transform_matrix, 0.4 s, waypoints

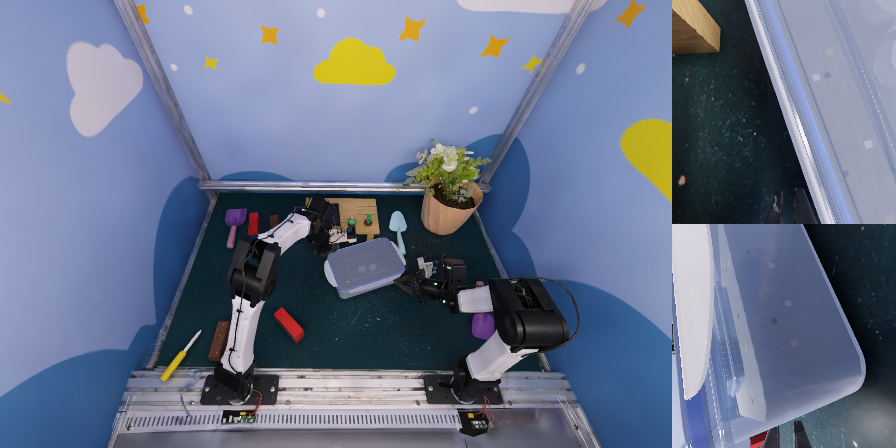R 308 -165 51, 42 81 -40, -17 -36 -92, 4. L 429 38 55, 9 -53 -85, -99 0 -10, 4. Camera -121 65 880, 63 -2 -78, -1 -100 2
right matrix: 0.889 -0.174 0.424 0.308 -0.458 -0.363 0.811 -0.165 0.013 -0.915 -0.402 0.051; gripper: 0.004
left matrix: -0.051 -0.994 0.092 0.429 -0.851 -0.005 -0.526 0.038 0.523 -0.105 -0.846 0.055; gripper: 0.004

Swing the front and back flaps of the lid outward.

right matrix: 0.889 -0.189 0.417 0.309 -0.458 -0.362 0.812 -0.165 -0.002 -0.913 -0.409 0.047; gripper: 0.003
left matrix: -0.064 -0.993 0.098 0.392 -0.847 0.003 -0.531 0.047 0.527 -0.117 -0.842 0.063; gripper: 0.003
